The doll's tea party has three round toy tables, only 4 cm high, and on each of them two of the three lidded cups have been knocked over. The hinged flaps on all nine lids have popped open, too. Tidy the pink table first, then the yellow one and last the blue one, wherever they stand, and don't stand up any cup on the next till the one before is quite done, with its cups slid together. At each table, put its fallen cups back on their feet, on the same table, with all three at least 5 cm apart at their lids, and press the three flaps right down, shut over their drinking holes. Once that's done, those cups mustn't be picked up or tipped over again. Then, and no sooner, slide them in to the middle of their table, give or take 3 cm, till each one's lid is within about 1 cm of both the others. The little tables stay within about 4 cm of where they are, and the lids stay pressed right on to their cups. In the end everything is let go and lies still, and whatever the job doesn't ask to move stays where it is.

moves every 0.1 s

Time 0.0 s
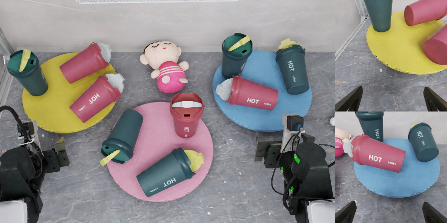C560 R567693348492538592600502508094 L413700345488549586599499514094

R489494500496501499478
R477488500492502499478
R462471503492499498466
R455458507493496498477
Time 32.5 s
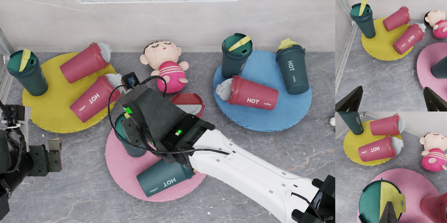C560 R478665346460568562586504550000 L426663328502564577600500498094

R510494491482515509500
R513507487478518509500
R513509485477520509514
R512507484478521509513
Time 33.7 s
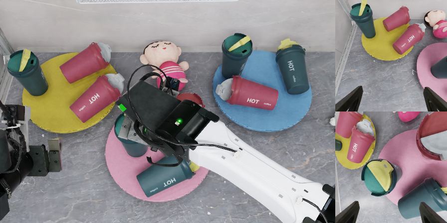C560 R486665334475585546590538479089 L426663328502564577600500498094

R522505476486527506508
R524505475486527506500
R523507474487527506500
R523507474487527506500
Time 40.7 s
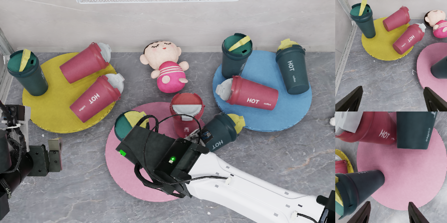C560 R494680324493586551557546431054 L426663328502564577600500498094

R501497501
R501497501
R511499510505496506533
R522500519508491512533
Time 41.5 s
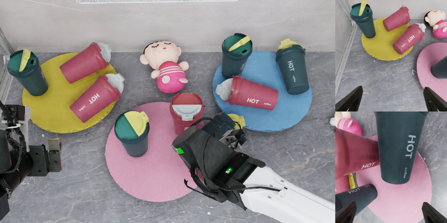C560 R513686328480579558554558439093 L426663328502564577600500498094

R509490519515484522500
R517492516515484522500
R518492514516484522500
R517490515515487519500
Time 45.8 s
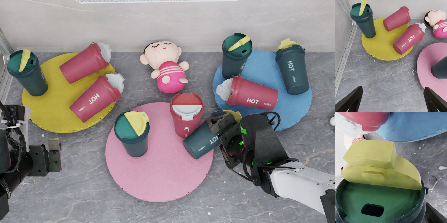C560 R529700350455559567541580457093 L426663328502564577600500498094

R497501500
R498501499
hold
R501501500500501500461
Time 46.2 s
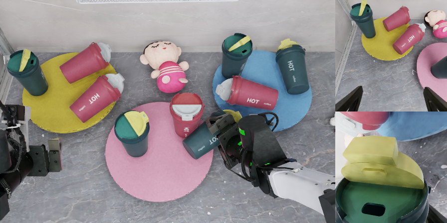C560 R528699351456558568540581457085 L426663328502564577600500498094

R501501499500500499461
R502505496498500498477
R501505496498500499477
R501505496498500499477
R505491487495500498490
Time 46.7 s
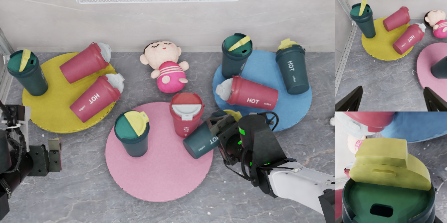C560 R528699351456557569540581458078 L426663328502564577600500498094

R508477478493501497490
R511459466496502496490
R510442462502503497490
R506437465513503495490
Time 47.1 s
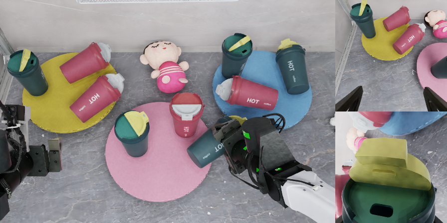C560 R530689341460562567543577454078 L426663328502564577600500498094

R505445468519503492490
R504460473522505488490
R506466479524506486490
R506464486527508486490
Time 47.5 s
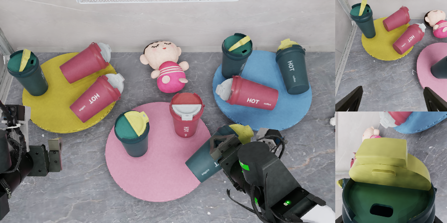C560 R528680328467556576554577467078 L426663328502564577600500498094

R506459492530509486490
R503456496532510487490
R500453499533510488490
R498455500531510487490
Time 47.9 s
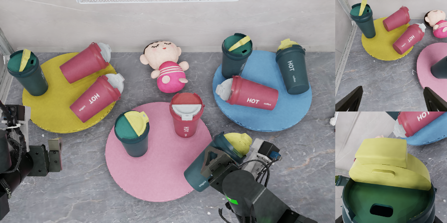C560 R526676323478544587568571482078 L426663328502564577600500498094

R497456501530511486490
R495459503528511485490
R493462504525511484490
R492464505523510484490
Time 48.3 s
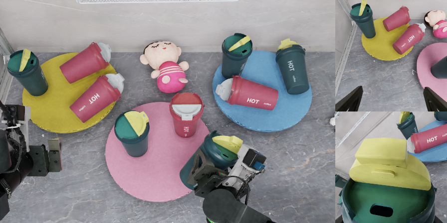C560 R522672321488529595583556493078 L426663328502564577600500498094

R489464505522509484490
R486467506520507484490
R483470506518506484490
R481474507517505485490
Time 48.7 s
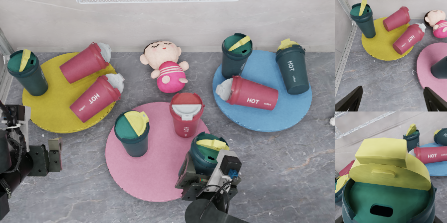C560 R517672322496518598595532498078 L426663328502564577600500498094

R480478507516504485490
R479486507515503486490
R478492507514502488490
R484486505512502495490
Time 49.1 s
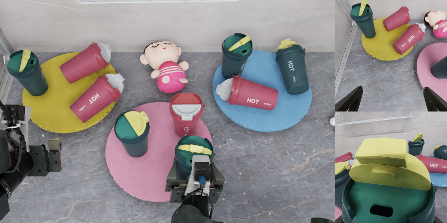C560 R511678323499511599600507500078 L426663328502564577600500498094

R487487504509501500490
R490485504508501504490
R490491504507501504490
R490496503505501503490
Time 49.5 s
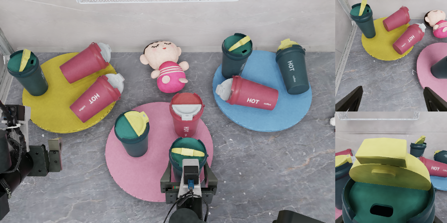C560 R508681323499508600600499501078 L426663328502564577600500498094

R491495502505501504490
R492490502505501506490
R492489503505500506490
R493490503504500506490
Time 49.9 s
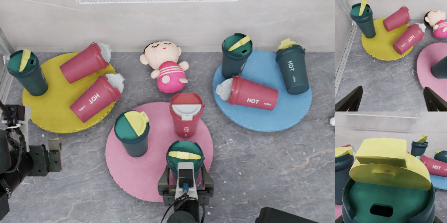C560 R507684323500507600600495501078 L426663328502564577600500498094

R493491503504500506490
R492492503504500505490
R493491503503500505490
R494490502503500505490
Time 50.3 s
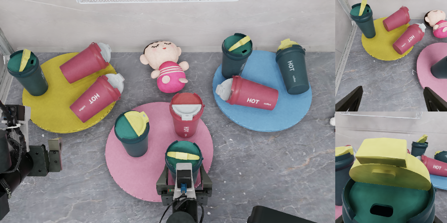C560 R507685323500506600600496500078 L426663328502564577600500498094

R494491502502500505490
R495491502502500505490
R495490502502500505490
R495490502502499504490
R495491501502499504490
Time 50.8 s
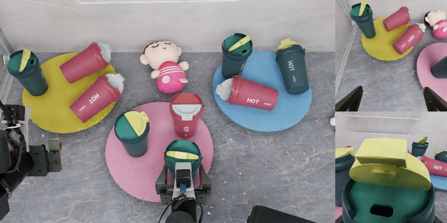C560 R506684324500506600600497500078 L426663328502564577600500498094

R497493501502500504490
R498494501502500503490
R498496500
hold
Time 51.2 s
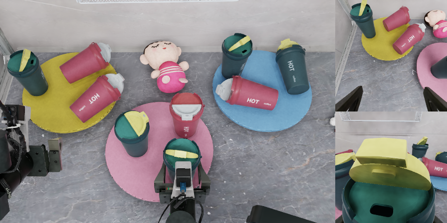C560 R505683324500504600600500500078 L426663328502564577600500498094

hold
hold
hold
hold
R502505498
